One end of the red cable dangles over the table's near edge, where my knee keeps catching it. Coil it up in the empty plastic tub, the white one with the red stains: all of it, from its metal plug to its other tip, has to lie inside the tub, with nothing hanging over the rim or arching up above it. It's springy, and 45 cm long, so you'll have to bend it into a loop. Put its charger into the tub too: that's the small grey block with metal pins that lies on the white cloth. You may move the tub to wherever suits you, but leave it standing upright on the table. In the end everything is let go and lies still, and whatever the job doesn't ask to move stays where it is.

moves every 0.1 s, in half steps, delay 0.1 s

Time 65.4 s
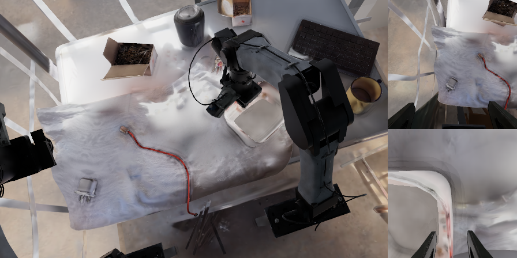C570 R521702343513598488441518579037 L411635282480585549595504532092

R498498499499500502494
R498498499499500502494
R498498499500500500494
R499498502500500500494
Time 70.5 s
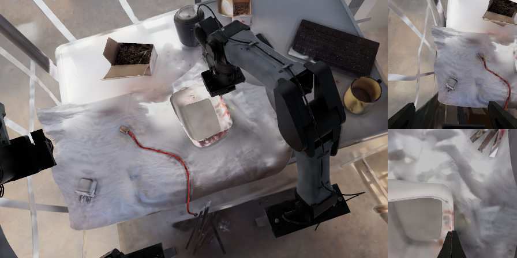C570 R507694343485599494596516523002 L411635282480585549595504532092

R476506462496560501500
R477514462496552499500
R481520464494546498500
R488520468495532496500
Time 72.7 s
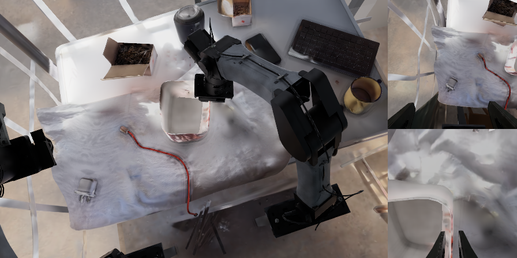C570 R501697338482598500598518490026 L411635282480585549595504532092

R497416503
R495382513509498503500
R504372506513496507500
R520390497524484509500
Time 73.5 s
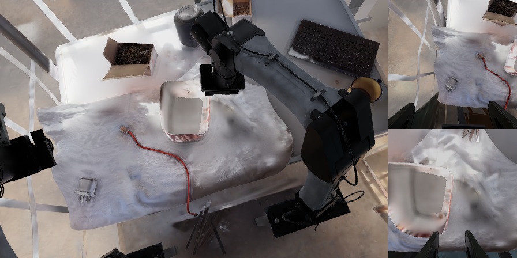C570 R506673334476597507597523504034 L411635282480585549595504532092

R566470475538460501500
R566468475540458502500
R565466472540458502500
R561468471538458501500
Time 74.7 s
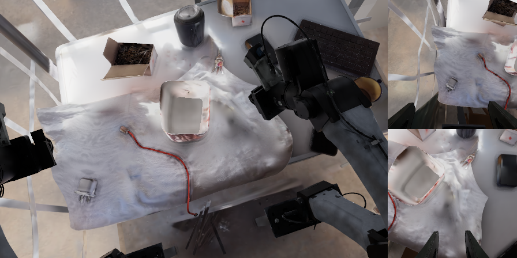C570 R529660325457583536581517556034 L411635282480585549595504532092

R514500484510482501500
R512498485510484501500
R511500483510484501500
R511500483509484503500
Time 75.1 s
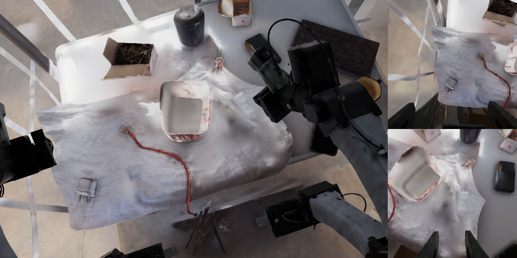C570 R532659324454580538577515562034 L411635282480585549595504532092

R511500483509484503500
R505504487506488502500
R498508487502490501500
R498510489
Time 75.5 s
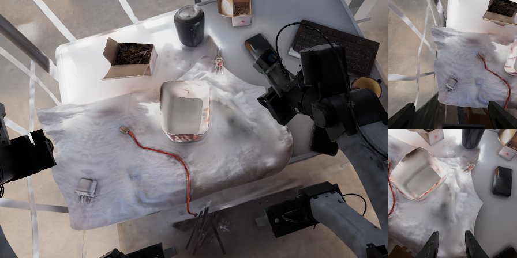C570 R534657323451578539573513567034 L411635282480585549595504532092

R500512489
R501512492
R501512492
R500508494
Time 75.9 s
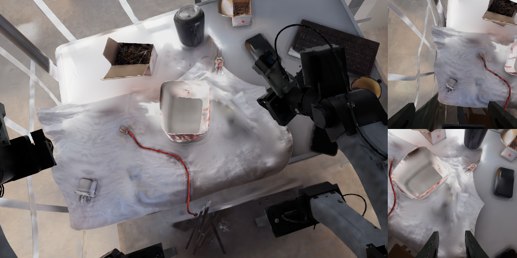C570 R533658323450578538572513568034 L411635282480585549595504532092

R499504496
hold
hold
hold
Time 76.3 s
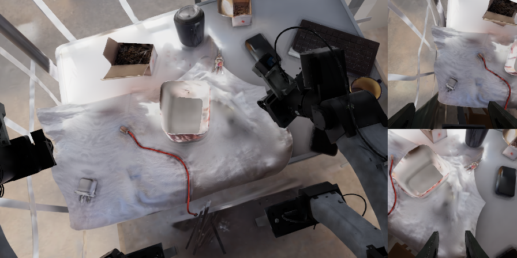C570 R533659322450578537572513569034 L411635282480585548595504532092

hold
L510522514495492496460
L518542528492484493460
L524564540487476489465
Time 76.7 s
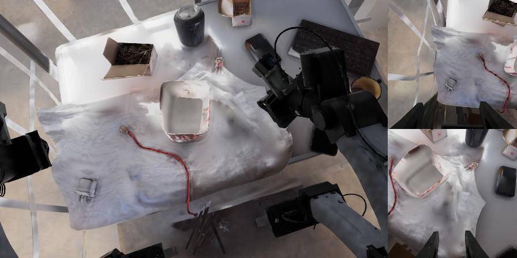C570 R533659322450578537572513569034 L412636284481586548595504532062

L523572542484468486483
L523574542484464486492
L513550528491470490500
L514548526490468492500
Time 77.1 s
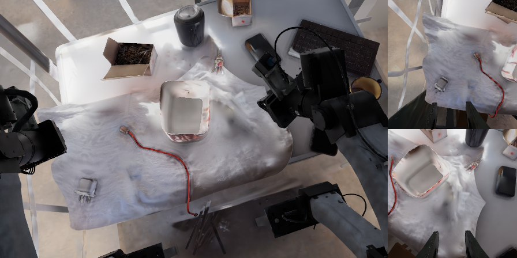C570 R533659322450578537572513569034 L417647291482591538591500542037

L518552532490468492500
L525568543487466489500
L515554529488474492500
L516554527488472492500
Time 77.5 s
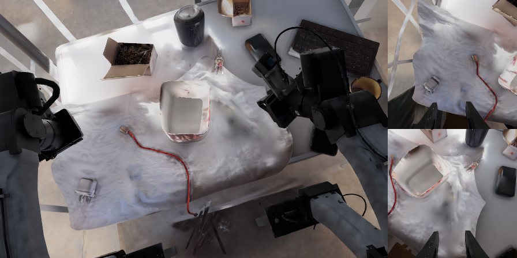C570 R533659322450578537572513569034 L421656297482594530585499553037

L520554533490470492500
L527568544487468489500
L517552529490474492500
L517550529490474492500
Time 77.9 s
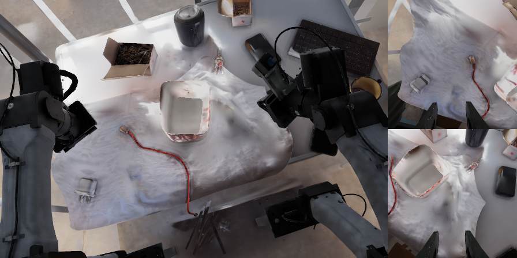C570 R533659322450578537572513569034 L425665303484596522577499563037

L522550533492472493500
L531564545489470490500
L523546536492476493500
L521538542494474492500
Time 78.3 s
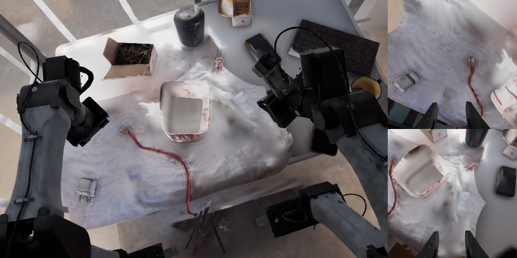C570 R533659322450578537572513569034 L429675307486598511569501572037

L524536551497472490500
L532550560494470487500
L528538542495478490500
L526538539497478490500
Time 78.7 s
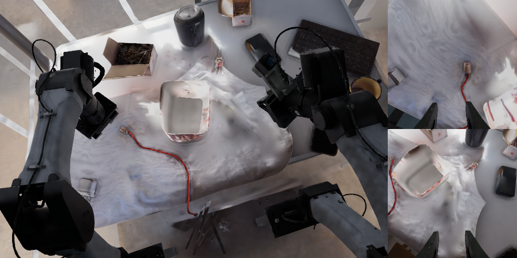C570 R533659322450578537572513569034 L432684313489599503560504580037

L524534538501480490500
L524540540501480490500
L522532529499486491500
L517526523500490494500
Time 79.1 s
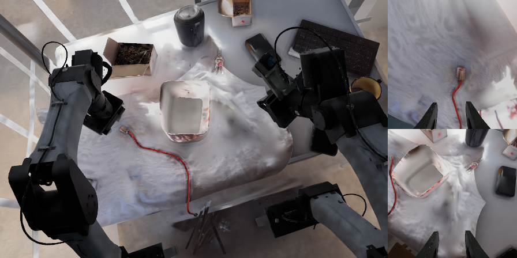C570 R533659322450578537572513569034 L434691317492600499552505585037

L513520522503496497500
L512520519
L511524510
L511526504
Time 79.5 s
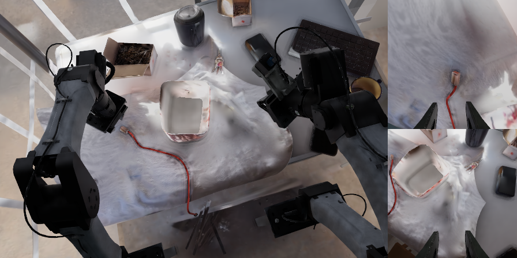C570 R533659322450578537572513569034 L435694320493600501550503587037

L511530498
L510532495
L510532495
L510528495
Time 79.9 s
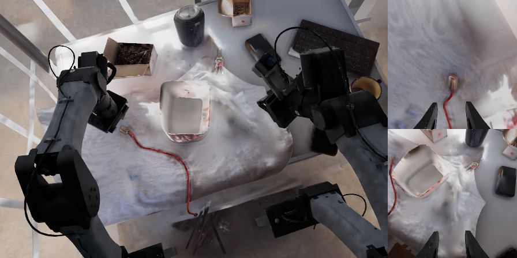C570 R533659322450578537572513569034 L435696320493600502549502587037

L510522495
L512516496
L510514495
L510514497
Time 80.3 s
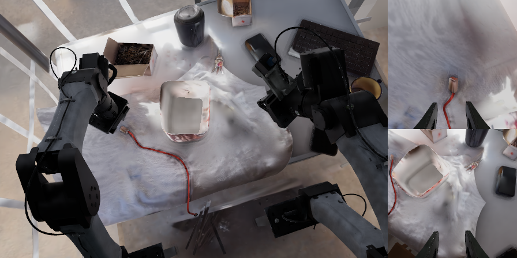C570 R533659322450578537572513569034 L435698320493600501550503587037

L510512497
L507508498
L503502499
hold
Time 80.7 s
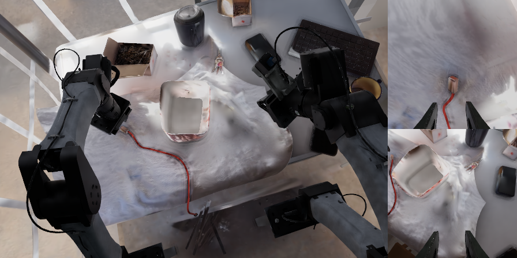C570 R533659322450578537572513569034 L436699320494600500550503587037

hold
hold
L498502499508500496489
L498504499516500491489
L496500492524502485494
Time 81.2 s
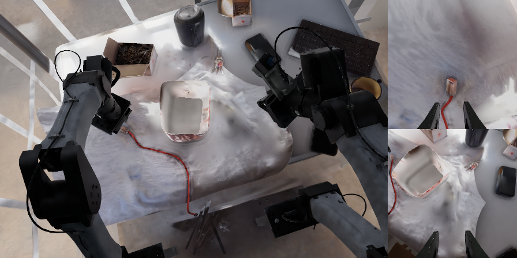C570 R533659322450578537572513569034 L436702320494600501550502587029

L494484494535504481500
L489468496543506479500
L491466497546508478500
L498472495542510477500
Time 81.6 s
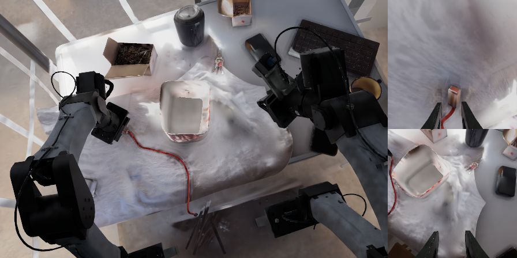C570 R533659322450578537572513569034 L436706319503598517548483586026

L499476496540512476500
L503480499540512476500
L504480501540512478500
L506480502529510485500
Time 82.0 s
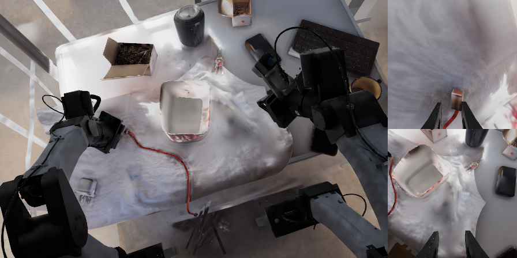C570 R533659322450578537572513569034 L435708318515592536546461580026

L507480505518508492500
L505482510511506498500
L500484511511504500500
L500490511508504501500
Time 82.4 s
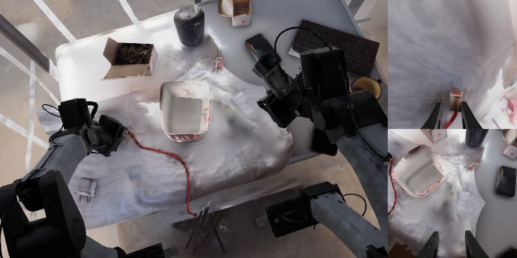C570 R533659322450578537572513569034 L436708318521588542545453576026

L501496509506504500500
L503500510
L504504508
L503504503
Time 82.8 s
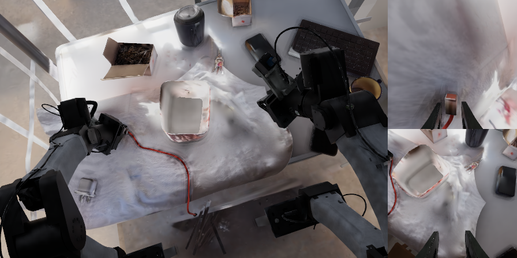C570 R533659322450578537572513569034 L436708320520587545546451574026

hold
hold
hold
L502502501500502500475
L502502501500502500475
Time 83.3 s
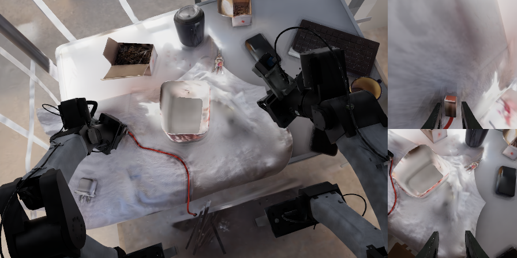C570 R533659322450578537572513569034 L436708320521587545546451574020

L502500501500502500488
L502500501502502501488
L502498501502502501488
L500500500
hold
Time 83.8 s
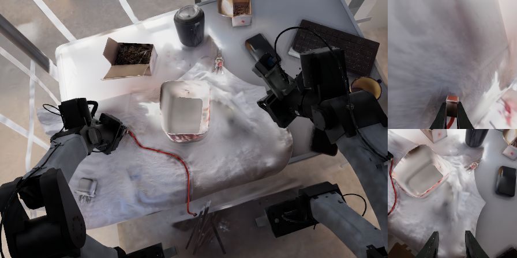C570 R533659322450578537572513569034 L436709320521587545546450574014

hold
hold
L506472494
L512444490
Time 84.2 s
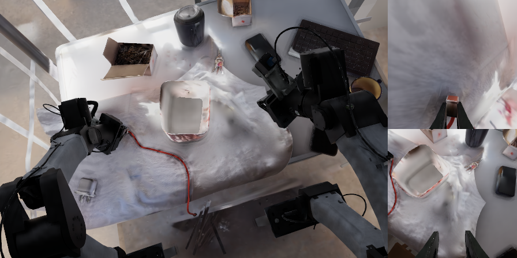C570 R533659322450578537572513569034 L436709320521587545547450573014

L518404485509504510490
L517368493525508520490
L513340498539512529490
L510338489539512533490
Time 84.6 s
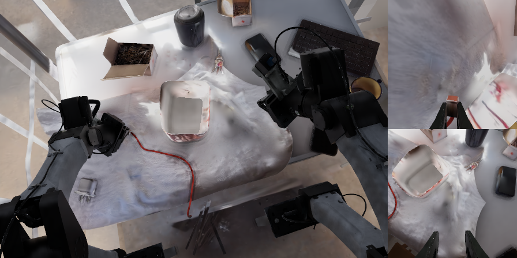C570 R533659322450578537572513569034 L441697317521586546551450570013

L509346480537512534490
L509348480537512534490
L508346484538512537490
L506336489542512536490
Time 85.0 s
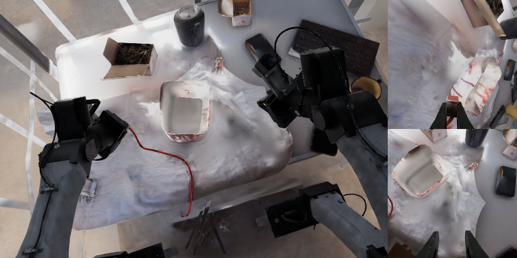C570 R533659322450578537572513569034 L446677312516580558564447555013

L501340496546512538490
L498352495547512540490
L499364491545512540490
L498368489545512540490
